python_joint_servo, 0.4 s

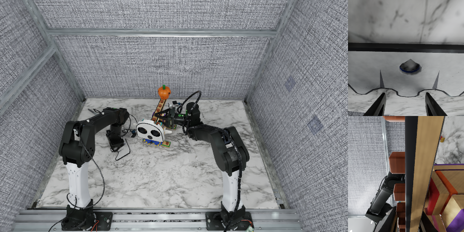R joints 22 116 69 46 -60 90, 419 18 206, 15 99 -1, -1 -1 -100, 26. L joints -12 123 91 -69 -14 47, 357 267 22, -14 28 -95, -87 -48 -2, 54. Camera -128 -60 869, 64 -1 -77, 0 -100 1
right.servo_j([0.377, 2.024, 1.210, 0.808, -1.043, 1.569])
right.gripper.move(0.026)
left.servo_j([-0.209, 2.147, 1.584, -1.204, -0.244, 0.822])
left.gripper.move(0.054)

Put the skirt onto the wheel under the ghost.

right.gripper.move(0.000)
left.servo_j([-0.203, 2.150, 1.563, -1.204, -0.251, 0.826])
